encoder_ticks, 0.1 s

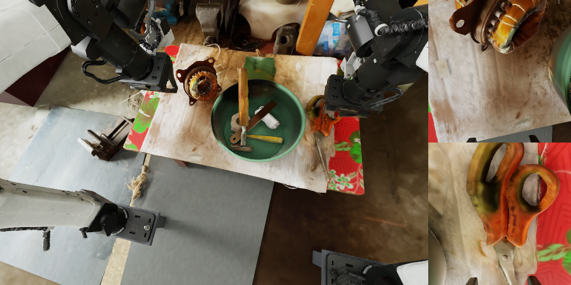R joints 19 106 86 -64 0 23, 349 -187 428, 10 4 -99, -6 -100 -5, 35. L joints -14 89 82 -68 8 -10, 313 205 502, 21 -20 -96, -12 -98 18, 37. Camera 56 -1 877, 34 17 -92, 20 -97 -10
2267,3252,3029,1320,2046,2306,35,1886,3066,2985,1272,2140,1935,37

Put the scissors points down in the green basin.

2252,3280,3016,1309,2004,2288,36,1886,3066,2985,1272,2140,1935,37
